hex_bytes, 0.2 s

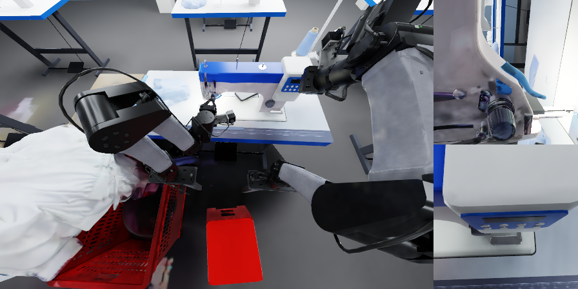R 293 310 353, 6 78 62, 100 0 -10, 0. L -36 436 395, 15 13 98, 4 99 -14, 41. Camera 561, -3 91 41, 100 3 0

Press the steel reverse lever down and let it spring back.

70B7FF9347FF98A7F0FFF74F7A87C47BC8216568B0
